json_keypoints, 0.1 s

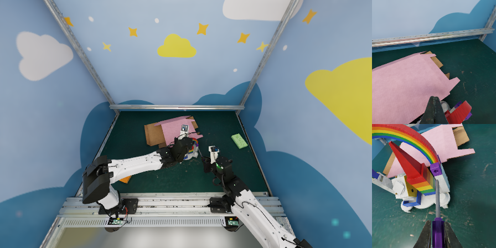R 232 -179 114, 74 44 -50, 30 -89 -34, 14. L 337 -71 214, 91 -24 -35, -24 -97 4, 0. Camera -52 -56 800, 63 -2 -78, -1 -100 2
{"right": {"points": [143.5, -232.3, 174.4, 227.3, -163.8, 119.8, 237.7, -194.4, 108.2]}, "left": {"points": [228.5, -42.6, 256.1, 334.8, -80.6, 214.2, 339.5, -61.2, 213.5]}}

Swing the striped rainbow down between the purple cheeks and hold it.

{"right": {"points": [148.8, -230.5, 178.7, 236.8, -167.4, 125.9, 243.0, -185.1, 119.0]}, "left": {"points": [226.5, -43.1, 238.8, 329.8, -80.4, 189.4, 334.9, -61.1, 189.4]}}
